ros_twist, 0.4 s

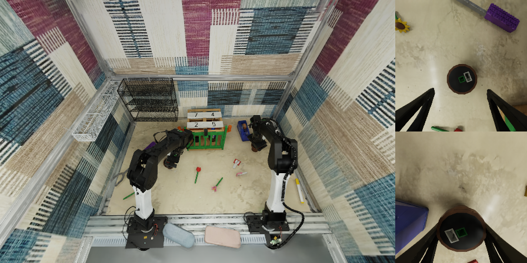R 442 -348 49, 10 -23 -97, -92 -39 0, 72. L 323 207 98, 6 43 -90, 99 -13 0, 92. Camera -124 30 897, 64 1 -77, -1 -100 -2

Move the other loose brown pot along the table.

right_twist: {linear: {x: 0.003, y: -0.001, z: 0.001}, angular: {x: 0.00, y: -0.02, z: 0.00}}
right_gripper: {position: 0.037}
left_twist: {linear: {x: 0.000, y: 0.000, z: 0.000}, angular: {x: 0.00, y: 0.00, z: 0.00}}
left_gripper: {position: 0.093}
